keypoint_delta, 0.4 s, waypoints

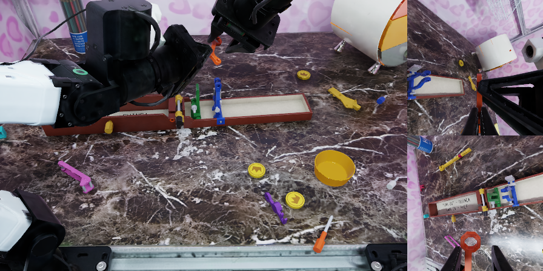R 24 305 520, -45 78 43, 83 54 -13, 31. L -5 308 492, 61 24 76, 53 -84 -16, 5. Camera 540, -2 72 70, 100 2 0

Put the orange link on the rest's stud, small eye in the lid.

R520468485503503499495498500 L502500499500502499505494498
